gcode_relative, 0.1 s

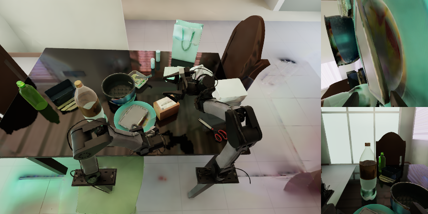R 331 -44 316, 4 99 14, 100 -4 -1, 92. L 238 118 63, 84 31 -44, -43 -11 -90, 40. Camera -193 4 897, 57 -3 -82, -2 -100 2

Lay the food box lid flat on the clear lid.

T1 G91 G1 X0.0 Y0.0 Z0.0 A0.0 B0.0 C0.0 S91.5
T2 G91 G1 X-3.3 Y-1.4 Z7.9 A-0.5 B0.6 C0.1 S47.2
